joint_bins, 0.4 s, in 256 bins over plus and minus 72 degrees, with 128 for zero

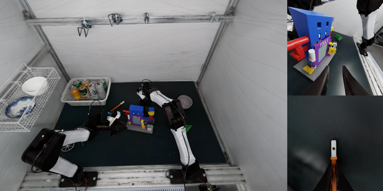R joints 23 138 111 -40 -5 -11, 508 -71 15, 34 23 -91, 57 -82 1, 9. L joints -22 88 30 28 59 11, 259 53 126, 12 -96 -25, -95 -18 25, 30. Camera -138 -58 879, 65 -1 -76, -2 -100 -1

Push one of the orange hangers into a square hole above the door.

125 117 128 115 129 132 13 128 128 128 128 128 128 85
